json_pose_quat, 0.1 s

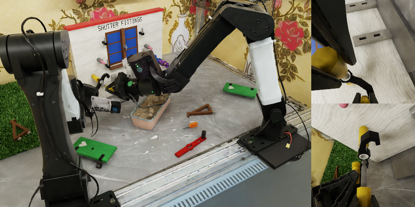R 344 93 118, 79 51 -35, 13 -69 -71, 14. L 378 137 105, 78 -60 -20, -5 25 -97, 12. Camera -355 291 545, 73 -39 -56, -47 -88 0
{"right": {"position": [0.344, 0.093, 0.118], "rotation": [0.376, -0.813, 0.118, -0.429], "gripper": 0.014}, "left": {"position": [0.378, 0.137, 0.105], "rotation": [0.328, -0.281, 0.721, -0.543], "gripper": 0.012}}

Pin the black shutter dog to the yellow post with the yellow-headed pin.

{"right": {"position": [0.349, 0.094, 0.119], "rotation": [0.375, -0.813, 0.115, -0.430], "gripper": 0.000}, "left": {"position": [0.384, 0.140, 0.104], "rotation": [0.332, -0.285, 0.719, -0.540], "gripper": 0.000}}
